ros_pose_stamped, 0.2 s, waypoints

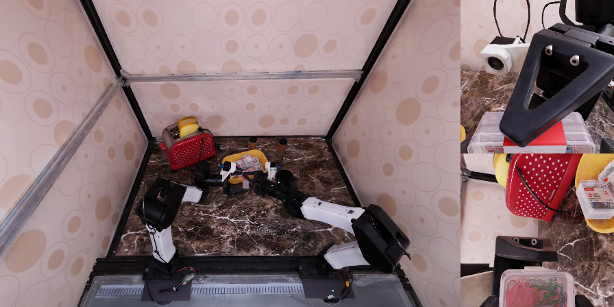R 310 -14 187, 59 77 -24, -1 -29 -96, 52. L 301 1 182, -3 -100 0, -100 3 4, 94. Camera -140 57 880, 65 0 -76, 0 -100 -1
right_pose: {position: {x: 0.3104, y: -0.0138, z: 0.1869}, orientation: {x: -0.766, y: 0.189, z: -0.244, w: 0.564}}
right_gripper: {position: 0.0524}
left_pose: {position: {x: 0.3008, y: 0.0013, z: 0.1817}, orientation: {x: 0.502, y: -0.499, z: 0.482, w: 0.517}}
left_gripper: {position: 0.0940}

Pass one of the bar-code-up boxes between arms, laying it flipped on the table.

right_pose: {position: {x: 0.3106, y: -0.0137, z: 0.1858}, orientation: {x: -0.767, y: 0.189, z: -0.242, w: 0.563}}
right_gripper: {position: 0.0114}
left_pose: {position: {x: 0.3028, y: 0.0019, z: 0.1836}, orientation: {x: 0.501, y: -0.495, z: 0.489, w: 0.514}}
